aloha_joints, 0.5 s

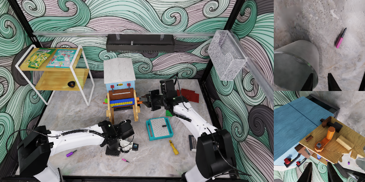R joints 17 91 68 -20 -30 96, 388 -97 211, 47 66 -58, -70 -12 -71, 26. L joints -59 97 65 -54 -5 37, 170 45 73, 12 -1 -99, -99 11 -12, 26. Camera -124 -68 885, 65 1 -76, 1 -100 0
[-1.024, 1.700, 1.140, -0.948, -0.091, 0.638, 0.28, 0.304, 1.581, 1.180, -0.347, -0.520, 1.674, 0.28]

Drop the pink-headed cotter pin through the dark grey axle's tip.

[-1.017, 1.728, 1.140, -0.921, -0.093, 0.639, 0.28, 0.304, 1.581, 1.180, -0.347, -0.520, 1.674, 0.28]
